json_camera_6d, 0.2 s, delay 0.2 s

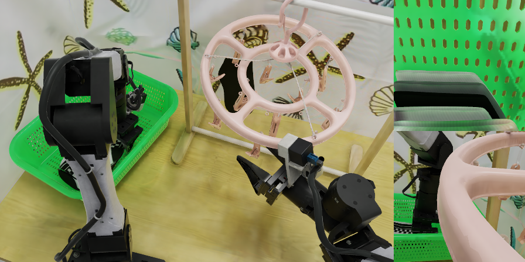R 104 35 677, -72 -62 32, 70 -62 37, 56. L -209 21 931, -14 65 75, 86 46 -24, 85. Camera 780, 1 -63 -77
{"right": {"position": [0.104, 0.035, 0.677], "rotation": [0.025, -0.488, -0.873, 0.696, -0.618, 0.366], "gripper": 0.056}, "left": {"position": [-0.209, 0.021, 0.931], "rotation": [0.496, -0.610, 0.618, 0.858, 0.457, -0.237], "gripper": 0.085}}

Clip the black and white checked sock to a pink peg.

{"right": {"position": [0.104, 0.036, 0.677], "rotation": [0.024, -0.488, -0.873, 0.695, -0.619, 0.365], "gripper": 0.052}, "left": {"position": [-0.210, 0.019, 0.928], "rotation": [0.490, -0.618, 0.615, 0.862, 0.450, -0.235], "gripper": 0.075}}
